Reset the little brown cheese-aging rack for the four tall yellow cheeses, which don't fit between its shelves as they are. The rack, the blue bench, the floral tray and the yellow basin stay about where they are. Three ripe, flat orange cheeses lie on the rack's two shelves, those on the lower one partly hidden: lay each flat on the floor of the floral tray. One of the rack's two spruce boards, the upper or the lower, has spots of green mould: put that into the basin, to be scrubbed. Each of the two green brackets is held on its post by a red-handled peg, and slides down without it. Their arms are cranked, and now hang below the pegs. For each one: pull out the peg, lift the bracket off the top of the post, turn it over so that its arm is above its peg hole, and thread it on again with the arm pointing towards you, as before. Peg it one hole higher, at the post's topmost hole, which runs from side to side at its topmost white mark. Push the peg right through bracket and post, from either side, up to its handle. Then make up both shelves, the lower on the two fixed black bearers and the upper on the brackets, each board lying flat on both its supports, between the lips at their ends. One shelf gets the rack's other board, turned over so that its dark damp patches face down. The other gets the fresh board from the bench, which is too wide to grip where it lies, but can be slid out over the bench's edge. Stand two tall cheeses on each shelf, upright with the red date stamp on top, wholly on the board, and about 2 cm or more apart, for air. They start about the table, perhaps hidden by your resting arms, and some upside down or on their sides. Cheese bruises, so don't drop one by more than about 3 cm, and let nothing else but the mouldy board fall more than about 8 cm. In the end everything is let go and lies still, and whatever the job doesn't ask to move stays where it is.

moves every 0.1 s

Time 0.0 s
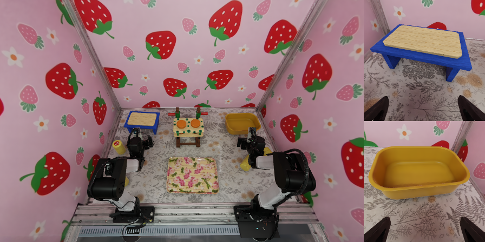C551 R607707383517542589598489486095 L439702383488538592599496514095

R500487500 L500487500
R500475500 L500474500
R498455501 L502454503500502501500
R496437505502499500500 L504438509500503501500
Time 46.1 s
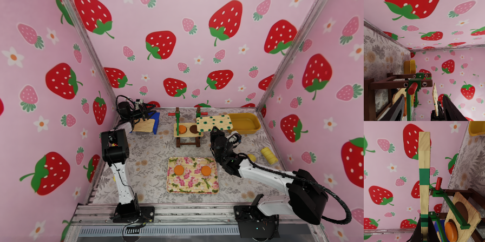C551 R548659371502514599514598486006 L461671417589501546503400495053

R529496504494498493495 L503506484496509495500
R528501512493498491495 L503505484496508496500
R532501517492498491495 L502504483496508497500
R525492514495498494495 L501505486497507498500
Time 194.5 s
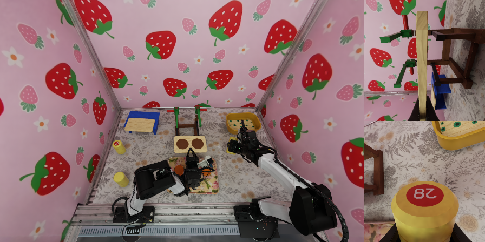C551 R575696361486576563596527488056 L515691354496504600498600496006

R488472526516496502490 L496487493501500497495
R490471524515497503490 L495488495501500496495
R491472522514497503490 L495489497501500496495
R492472521514498503490 L496489497501500496495
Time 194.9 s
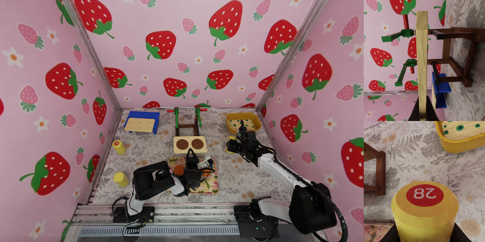C551 R574696362485575565596527491056 L515691353496504600498600496006

R492473521514498502490 L496489497501500496495
R492473521513498502490 L496489497502500496495
R493474519512498502490 L497490498502500496495
R495477517511499502490 L499494498501500497495
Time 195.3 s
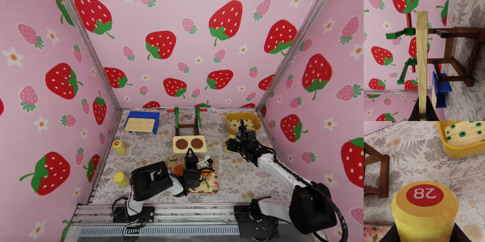C551 R573694364484572568596528493056 L514689353495503600500600497006

R496480515509499502490 L500497499
R497482512507500502490 L500498499
R498487508505500501490
R499493504
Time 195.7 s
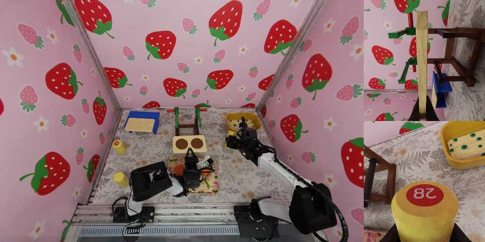C551 R572689368482566573595530496056 L514688352495503600501600497006

hold
hold
hold
hold
R500501498
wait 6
R492499505506496500490 L500496496
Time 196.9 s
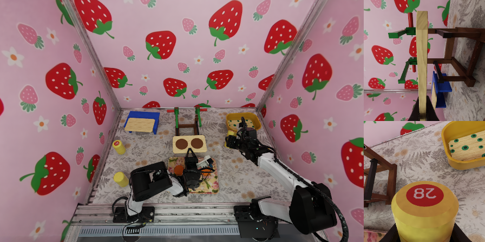C551 R572689368482566573595530496056 L514688352495503600501600497006

R482496512513491499490 L501492492
R475493516519487499490 L501492493501500478495
R472494516522485498490 L500494496502500455495
R472493514524485498490 L498498499503500438495
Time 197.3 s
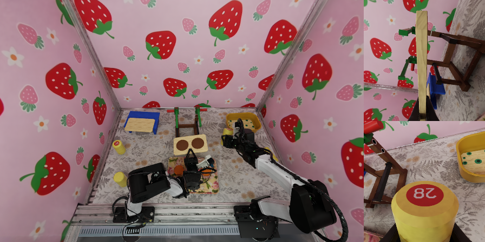C551 R566688370476557579595529509056 L515686350497502600518598499006

R471489512525485498490 L498500500503500429495
R471484508527485498490 L498500501503500424495
R471479506529485499490 L499500501503500421495
R473476501530486499490 L499500501503500420495
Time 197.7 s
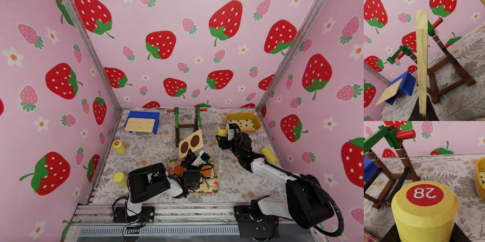C551 R558686372465541584593523528056 L515685350498501600577563501006

R474475497530486499490 L499500501503500420495
R476472492530487499490 L499500501503500420495
R477470489530488499490 L499499501503500420495
R481472487528490500490 L499499500503500420495
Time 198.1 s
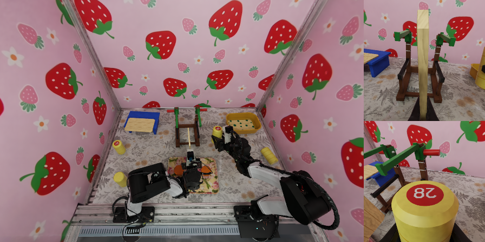C551 R549681370453519586588511546056 L515684350497498600598479502006

R485474486525491500490 L499500500503500421495
R491479488520494500490 L499500501503500421495
R494483490517495500490 L499501501503500422495
R497489492512497500490 L499501501503500421495
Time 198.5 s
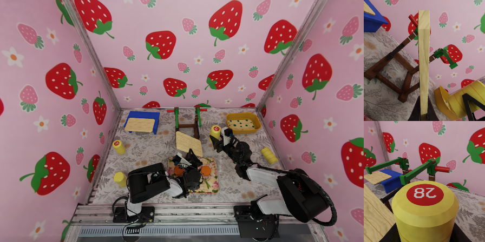C551 R546676368447504585585503553056 L515683350495497600554416500006

R499495494508498500490 L499501501503500421495
R500499495505499500490 L499509503502499444495
R500501495503499500490 L499515505501499466495
R500503495 L499517505500499485495
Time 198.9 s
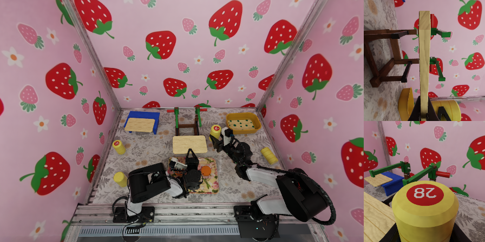C551 R546674367447501585585501553056 L514683350494497600500400497006

R501505496 L500522505499500496495
R500504497 L500521506
R500501498 L499520507
L500519507499500504495
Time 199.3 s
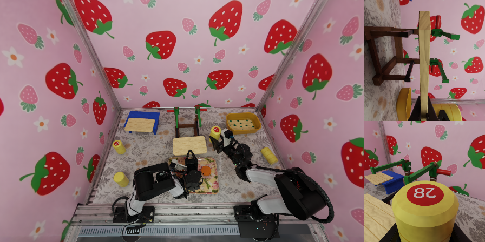C551 R546675366446501584584500554056 L514687351493497600495400497006

R500497499 L500517506499501504495
L501517506499501504495
L501517506499501504495
L501517506499501505495
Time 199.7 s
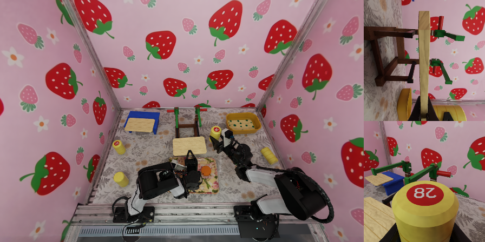C551 R546675366446500584584500554056 L513689352493497600494400496006

L501514505498501505495
L501510505498501505495
L501509504498501505495
L501509504498501506495
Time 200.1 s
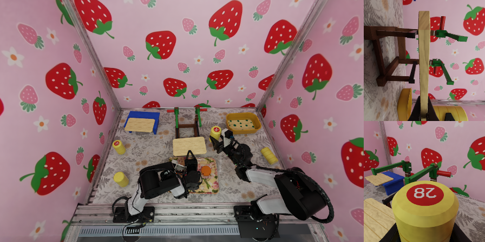C551 R546675366446500584584500554056 L513690352493497600493400496006

L501509504498501506495
L501508503499500506495
L501507502499500505495
L502505501499500504495
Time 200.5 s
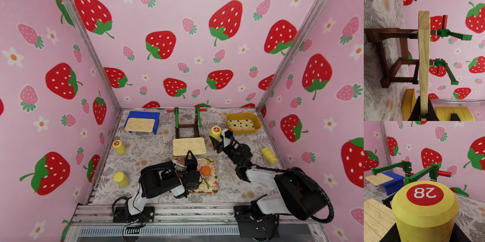C551 R546675366446500584584500554056 L513693353494498600497400498006

hold
hold
L501498500
hold
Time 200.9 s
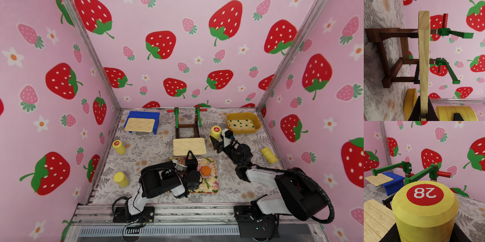C551 R546675366446499584584500554056 L514693353494498600499400498006

hold
hold
hold
hold
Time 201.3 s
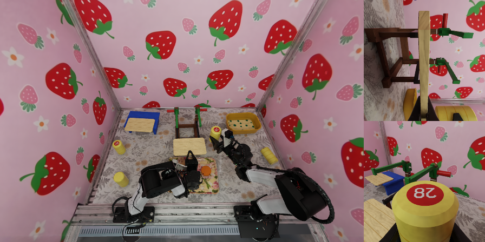C551 R546675366446500584584500554056 L514693353494498600499400498006

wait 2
L499499503500500500509
L499500506
L499500508501501500500
L500501509
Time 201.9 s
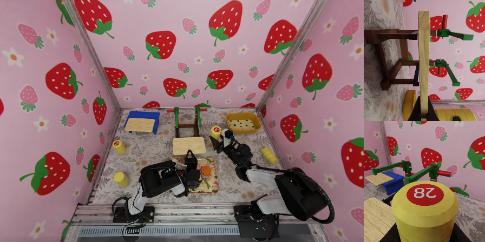C551 R546675366446500584584500554056 L513693354493498600499400498006

L501502509
L502502508
L502501509
L502500509
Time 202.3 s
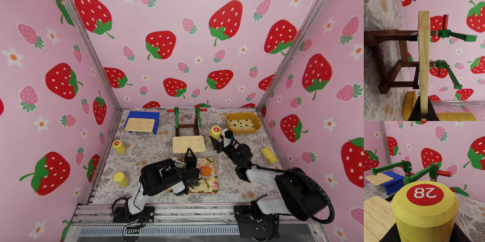C551 R546675366446500584584500554056 L513693357493498600499400498006

L502501510
L502502509
L503502509500503501500
L503503509499503501500
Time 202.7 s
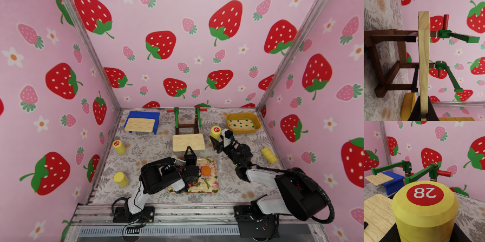C551 R546675366446500584584500554056 L513692360493497600498400497006

L503503509
L503503509
L503503509
L502503510
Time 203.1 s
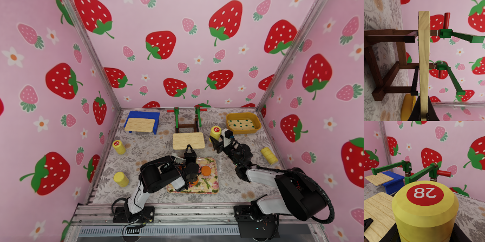C551 R546675366446500584584500554056 L513692363494498600499400498006

L502503510
L502504510
L503505509
L503505509
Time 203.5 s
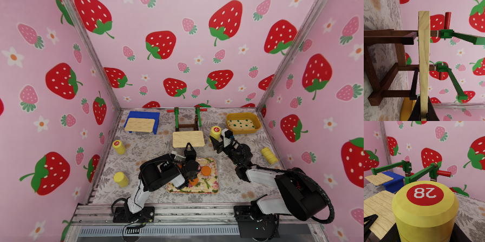C551 R546675366446500584584500554056 L513692366494498600499400498006

L503504510
L502504510
L502503510
L502504509
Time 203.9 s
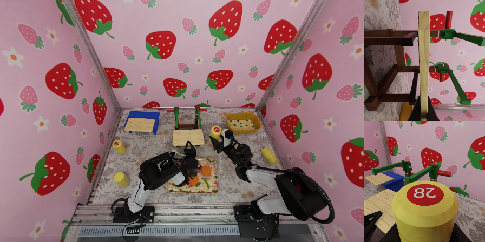C551 R546675366446500584584500554056 L512692369494498600499400498006

L503504509
L503504510
L503504510
L502504510
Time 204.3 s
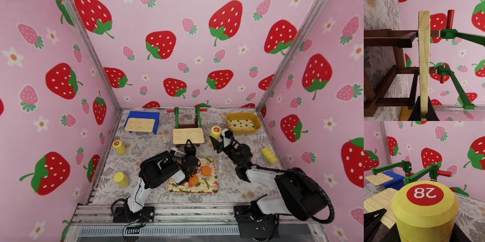C551 R546675366446500584584500554056 L512692372494498600499400498006

L502504510
L502504509
L502504510
L503504510
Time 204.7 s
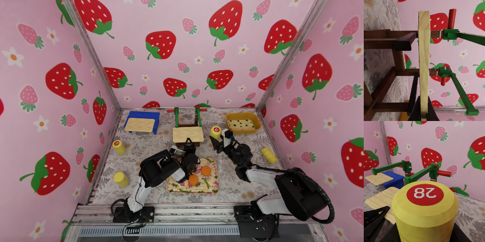C551 R546675366446500584584500554056 L512692374494498600500400498006

L503504510
L503503509
L502503509
L502503510
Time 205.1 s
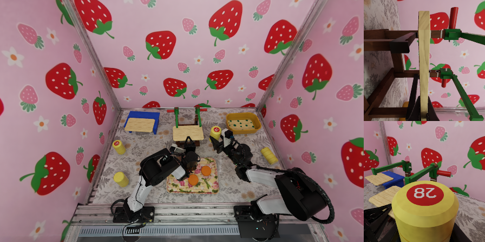C551 R546675366446500584584500554056 L512692377494498600500400498006

L502504510
L502504509
L503505508498502499500
L503504509497502499500
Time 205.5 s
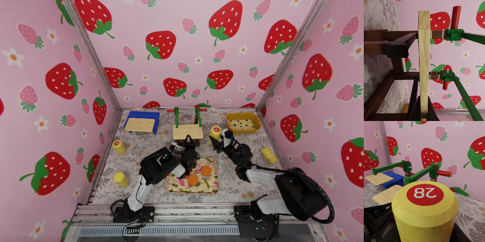C551 R546675366446500584584500554056 L512693380494499600500400499006

L503504509497502499500
L502503509496501499500
L502502509496501498500
L502501508497501498500
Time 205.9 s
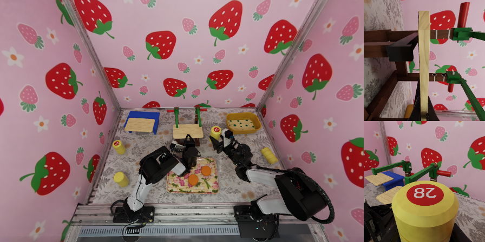C551 R546675366446500584584500554056 L512695383494503600502400503006

L501499508495501497500
L501500507493501497500
L500500505492501498500
L500502503491501499500
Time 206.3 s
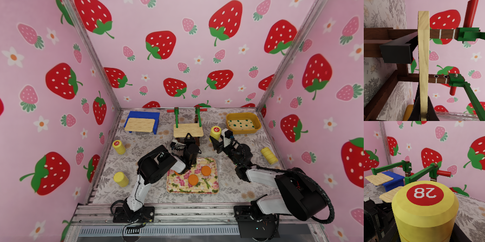C551 R546675366446500584584500554056 L513695385494507600499400507006

L499503501493501499500
L499503500495501500500
L499504503496501500500
L499505506497501500500
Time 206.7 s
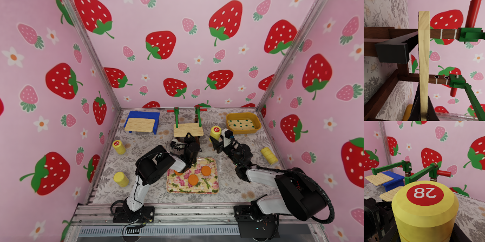C551 R546675366446500584584500554056 L513694385494510599498401510006

L499505506497501501500
L498505507
L499506507
L499506505
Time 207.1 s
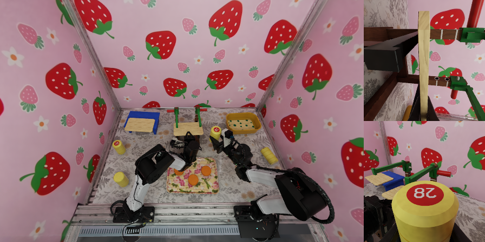C551 R546675366446500584584500554056 L513694387495511599498401511006

L499506503
L500507501502501500500
L499509500506501501500
L499510500509500501500
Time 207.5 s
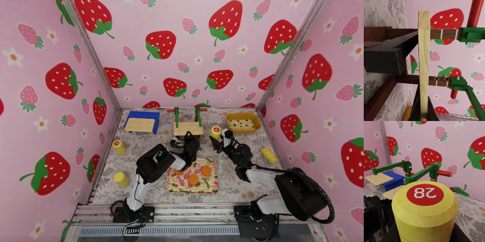C551 R546675366446500584584500554056 L513694388495510599498400510006

L499510499510500501500
L498508498509501501500
L500500500500500500500
L500500500500500500500
